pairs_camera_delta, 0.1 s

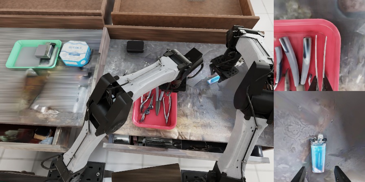R 367 -64 782, 2 47 88, 46 78 -42, 46. L 144 -10 738, 7 27 96, 99 10 -10, 10. Camera 704, -3 -45 -90

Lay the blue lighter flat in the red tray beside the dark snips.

R: position x=+3 y=+4 z=+17 rotation rx=+1.5 ry=+0.1 rz=+0.0 grip=+1 | L: position x=-3 y=+12 z=+17 rotation rx=-1.1 ry=-1.3 rz=+0.8 grip=-10
